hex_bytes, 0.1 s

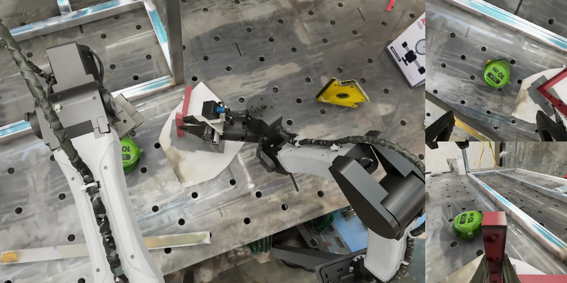R -22 684 237, -98 17 13, 13 0 99, 16. L -167 578 175, -17 97 18, 73 0 69, 93. Camera 743, 6 96 28, 100 -6 0

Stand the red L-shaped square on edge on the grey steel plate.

80980180180180B7FA778800800800800800800000
